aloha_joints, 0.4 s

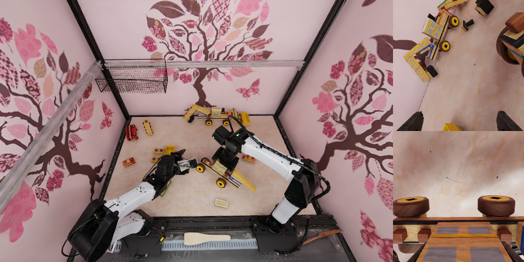R joints 41 98 88 -72 -6 77, 244 -70 165, 3 17 -98, -58 -80 -15, 63. L joints -32 66 24 19 0 54, 302 110 152, 77 -50 -39, -58 -32 -75, 71. Camera -123 63 887, 63 -1 -77, -2 -100 0
[-0.565, 1.153, 0.420, 0.336, 0.005, 0.943, 0.77, 0.717, 1.709, 1.530, -1.257, -0.110, 1.344, 0.68]

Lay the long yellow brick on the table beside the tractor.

[-0.349, 1.225, 0.486, 0.306, 0.126, 0.802, 0.76, 0.855, 1.820, 1.605, -1.222, 0.076, 1.290, 0.54]
